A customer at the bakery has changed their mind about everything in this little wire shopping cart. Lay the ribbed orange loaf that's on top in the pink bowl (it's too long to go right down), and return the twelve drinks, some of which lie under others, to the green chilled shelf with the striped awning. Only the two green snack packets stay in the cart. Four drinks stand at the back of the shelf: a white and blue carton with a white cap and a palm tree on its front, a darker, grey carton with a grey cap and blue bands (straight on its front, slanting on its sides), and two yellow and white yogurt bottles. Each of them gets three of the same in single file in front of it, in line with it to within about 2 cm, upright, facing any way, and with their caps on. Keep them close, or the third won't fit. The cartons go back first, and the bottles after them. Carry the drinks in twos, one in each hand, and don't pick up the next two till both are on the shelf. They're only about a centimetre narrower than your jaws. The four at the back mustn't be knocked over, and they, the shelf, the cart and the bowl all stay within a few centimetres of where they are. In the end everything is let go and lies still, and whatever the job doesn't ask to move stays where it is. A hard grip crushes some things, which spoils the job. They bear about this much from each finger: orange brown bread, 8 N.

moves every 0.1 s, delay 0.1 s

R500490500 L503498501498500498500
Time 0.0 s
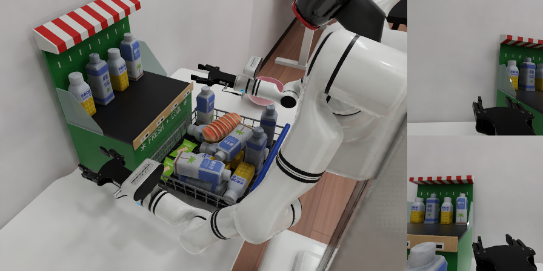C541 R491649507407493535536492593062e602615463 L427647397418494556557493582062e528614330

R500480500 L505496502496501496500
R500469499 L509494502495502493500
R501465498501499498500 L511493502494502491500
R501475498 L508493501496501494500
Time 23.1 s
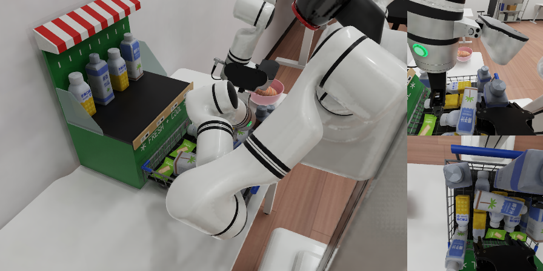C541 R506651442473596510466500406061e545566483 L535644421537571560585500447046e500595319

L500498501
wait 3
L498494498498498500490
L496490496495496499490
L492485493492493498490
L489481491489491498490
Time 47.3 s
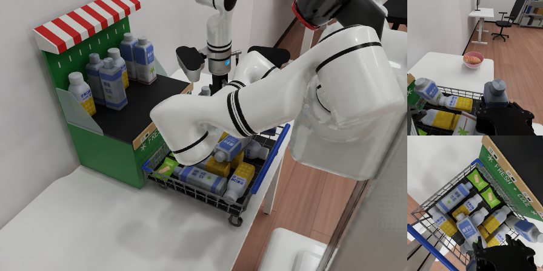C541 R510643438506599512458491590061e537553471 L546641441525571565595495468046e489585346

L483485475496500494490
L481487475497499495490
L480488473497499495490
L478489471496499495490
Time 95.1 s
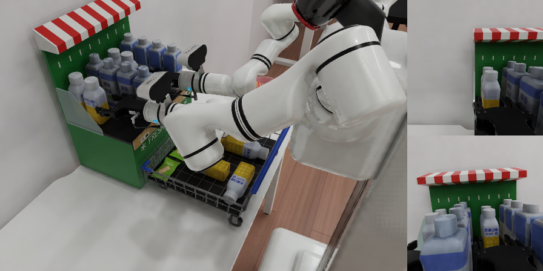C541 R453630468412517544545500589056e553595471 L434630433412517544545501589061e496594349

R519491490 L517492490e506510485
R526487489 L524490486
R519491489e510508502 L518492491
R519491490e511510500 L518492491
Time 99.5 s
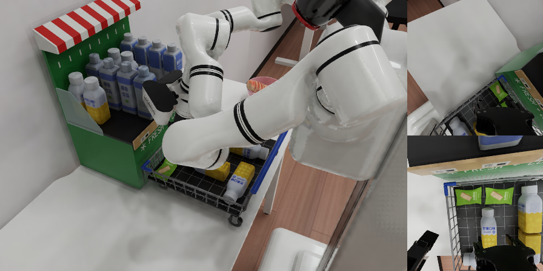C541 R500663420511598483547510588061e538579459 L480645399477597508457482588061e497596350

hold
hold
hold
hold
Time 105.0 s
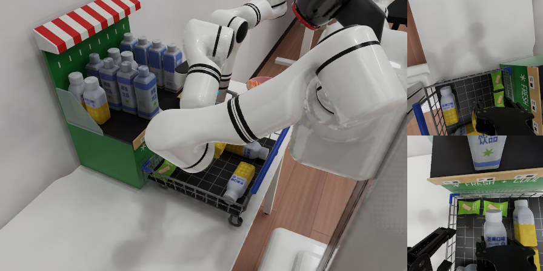C541 R498660428479598493538515591046e546577478 L491648408487597522420477556061e492590344

R494490513503496514490 L515505513506483492500
R495491514503496514490e512496518 L516505513506483492500
R494490514504496514490e512496517 L516505513505483492500
R494490514504496514490 L516504513504484492500
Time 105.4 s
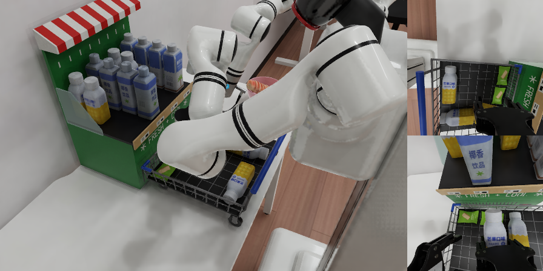C541 R495656434460592497530517594046e551577485 L497650414492596528407483531061e497596346

R494490513504496514490 L516505512503483492500
R496490514504496513490 L516505512503483492500
R496489514504496513490 L516505512502483493500e505504510
R495489515503497514490 L516506512501482493500e503500511
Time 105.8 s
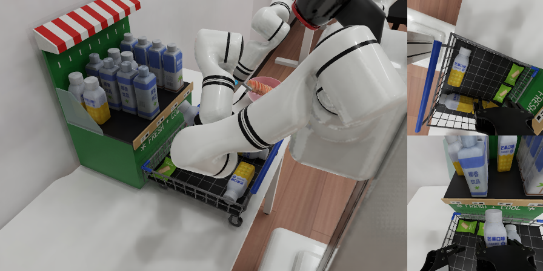C541 R493652440443582500523516596046e558578491 L503652419495595530400493504061e501600351

R495489513503497514490 L516505513500484494500
R497489513504496513490e522504512 L517505513500483494500
R497487513504496514490e524504512 L517505512499483495500
R497487514504496514490 L518506511498483495500e502496518
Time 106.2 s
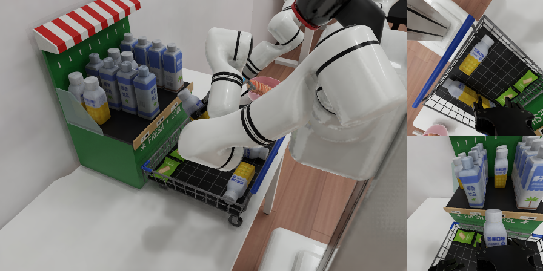C541 R491646447427569501515515598046e568581496 L509654424495596529403502478061e504600357

R498487513504497513490 L518506512498482495500e500492519
R499486513504497513490 L515506512497483497500
R499484513504496514490e541511507 L517506512497483497500
R500484514504497513490e545511505 L519506511497483497500
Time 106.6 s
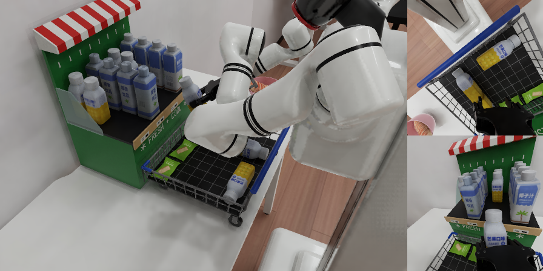C541 R490640452415553501507511599046e581584499 L516657429494597524413507451061e507599366

R500483515504498513490 L519506510496482498500e507491524
R500481515504497514490 L519507510496482499500e498481525
R502482514504496513490 L517507510496484500500
R503485513505497511490e537505496 L515506509496485501500
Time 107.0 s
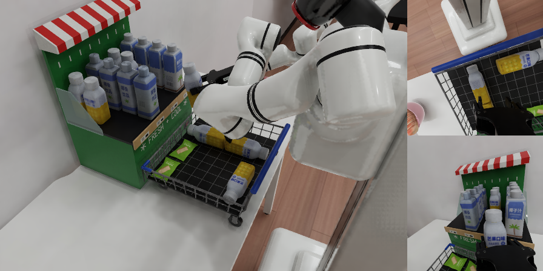C541 R490632458407536499502508600046e596586500 L524659433491598517431506428061e510595375

R501490508504498508490e526507494 L511504506498491501500
R501493506502499506490 L509503504498493501500
R500491504502498506490 L510504503498491501500e500482516
R500491505503499505490 L509504505499493501500
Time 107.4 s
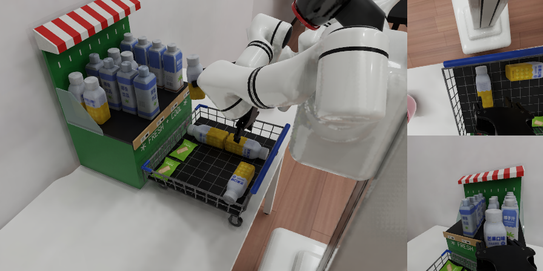C541 R491628461404526498500504600046e605587499 L529661435488599512443503418061e511589382

R500493504503499504490 L505503503499495501500
R500495502501499503490e510503496 L505502502499496500500e501488509
R501495503502499503490e511503496 L506502502499497501500e501487510
R501494503502499504490 L503502502499496502500
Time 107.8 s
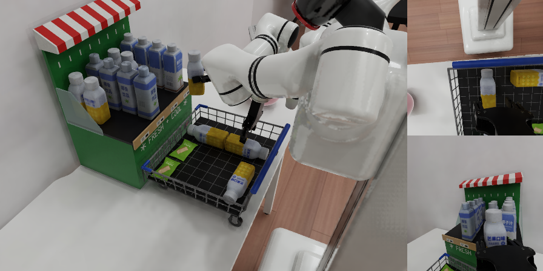C541 R491626463403522498499502600046e608587498 L531662436486599510449501414061e512584387

R500493503502499505490 L506502502499495501500
R500494503502499504490 L507502502499496500500
R500497501 L504501501
Le500494503
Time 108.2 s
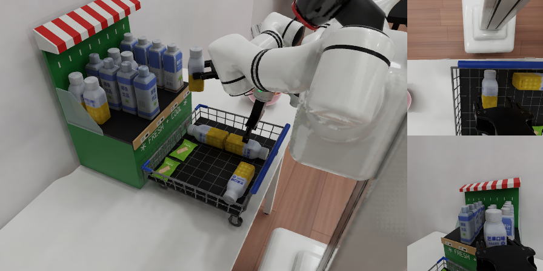C541 R491624464402518497498500600046e610588497 L533663437485599508453500412061e513581390

Le499495502
hold
hold
hold
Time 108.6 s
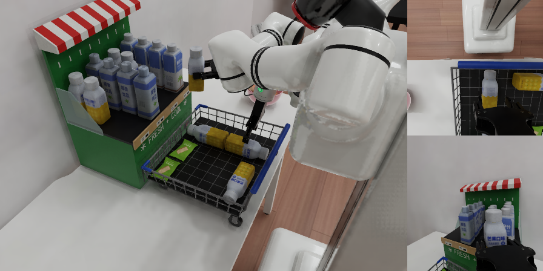C541 R491624464402517497497500600046e610588497 L533663437485599508453500412061e513580390

hold
hold
L499507501
L497515501499500498500
L495519501
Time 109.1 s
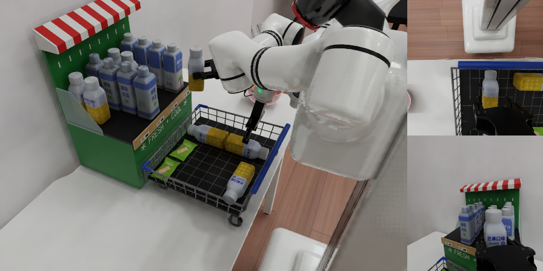C541 R491624464402517497497500600046e611588497 L533665437486599508452500412061e513580390

L495519501e497494501
L498518500e498492503
L495516502
L496516501
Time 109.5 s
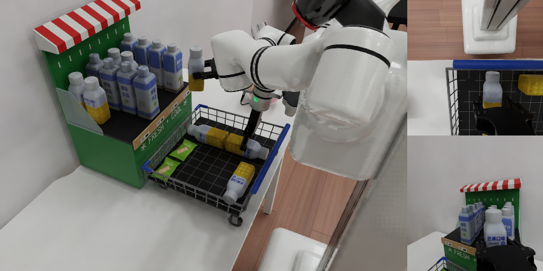C541 R491624464402517497497500600046e611588497 L531673438487599507453500412061e513580390

L498517501
L498513500e500495503
L498508500
L497503501500500500460
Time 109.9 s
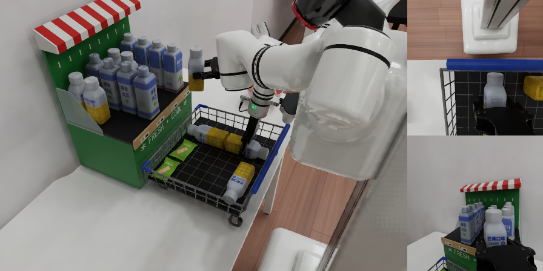C541 R491624464402517497497500600046e611588497 L531678438487599507453500412061e514580391

L498501501500500500460
L499501500500499500460
L499501500500499500460
L499500500500500500460
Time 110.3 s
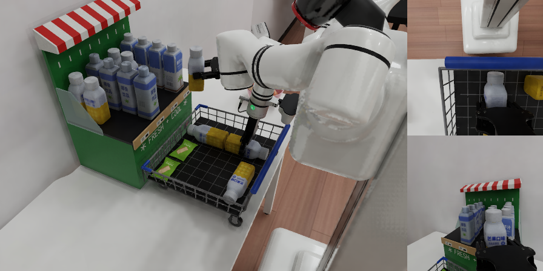C541 R491624464402517497497500600046e611588497 L531678438487599507453500412046e514580391

L500500500500500500460
L500494500
L499488500
L499480501e492479505
